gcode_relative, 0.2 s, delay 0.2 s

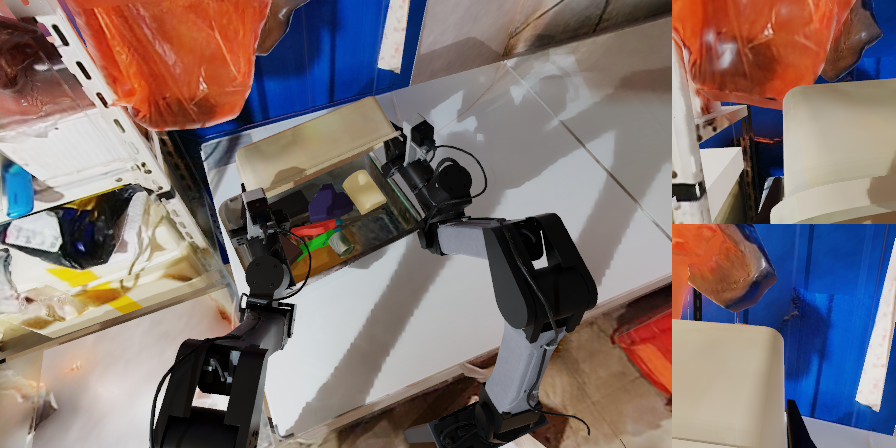R 535 -235 254, 93 21 30, 19 -98 9, 6. L 495 52 239, 96 0 28, 2 -100 -7, 6. Camera 68 47 796, 47 -18 -86, -36 -93 0

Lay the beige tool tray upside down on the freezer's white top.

T1 G91 G1 X0.2 Y-0.5 Z-0.1 A0.0 B-0.2 C-0.1 S0.0
T2 G91 G1 X-0.3 Y0.3 Z0.1 A-0.2 B0.3 C-0.2 S25.4
